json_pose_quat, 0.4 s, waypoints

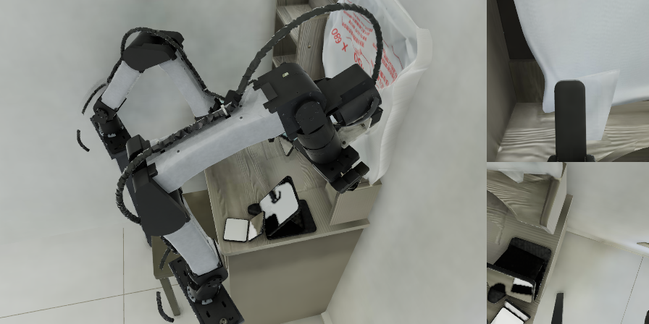R 278 -358 312, 47 -1 -88, -1 -100 1, 93. L 445 -58 123, 93 -34 -10, -35 -94 0, 17. Camera -105 -642 832, 36 56 -75, 84 -54 0
{"right": {"position": [0.278, -0.358, 0.312], "rotation": [0.005, 0.970, -0.006, 0.244], "gripper": 0.093}, "left": {"position": [0.445, -0.058, 0.123], "rotation": [0.118, 0.731, -0.130, 0.660], "gripper": 0.017}}

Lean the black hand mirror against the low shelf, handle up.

{"right": {"position": [0.277, -0.358, 0.312]}, "left": {"position": [0.448, -0.056, 0.109], "rotation": [0.109, 0.734, -0.129, 0.658], "gripper": 0.001}}
